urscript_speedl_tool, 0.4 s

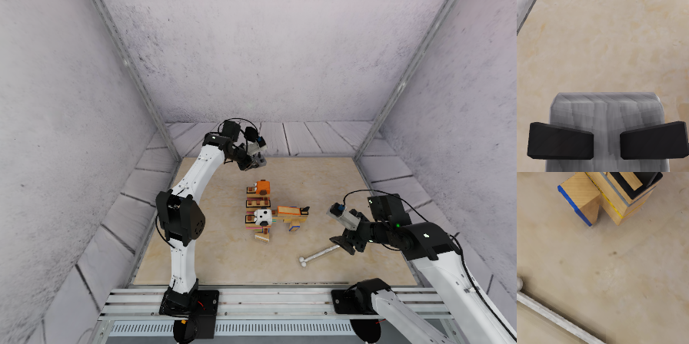R 277 574 230, -38 84 39, 60 -9 79, 83. L -17 536 525, 58 73 37, 39 15 -91, 46. Camera 784, 0 76 65, 100 0 0

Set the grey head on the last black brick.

speedl(in_tool([0.000, 0.000, 0.000, 0.00, 0.00, 0.00]), a=5) # right
rq_move(23) # right
speedl(in_tool([0.064, 0.143, -0.137, -0.19, 0.06, 0.34]), a=5) # left
rq_move(255) # left
